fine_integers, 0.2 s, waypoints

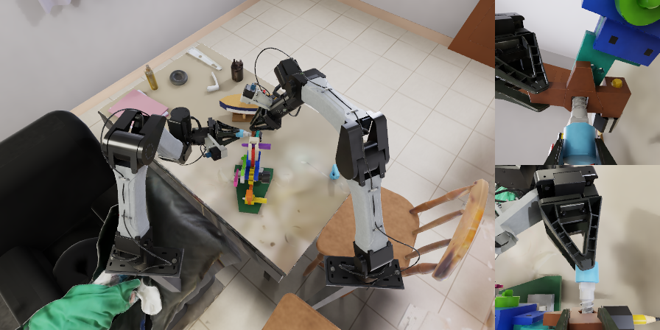R 399 15 147, -8 71 -70, 98 -7 -19, 23. L 395 72 105, 18 -98 -7, -31 1 -95, 24. Camera -189 0 857, 53 3 -85, 5 -100 -1
39866,1545,14736,-18365,-15742,-5673,2334,39506,7203,10473,5464,-21678,20825,2444

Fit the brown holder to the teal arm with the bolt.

39998,1446,14547,-18490,-15762,-5563,0,39542,7383,10278,5691,-21787,20903,0
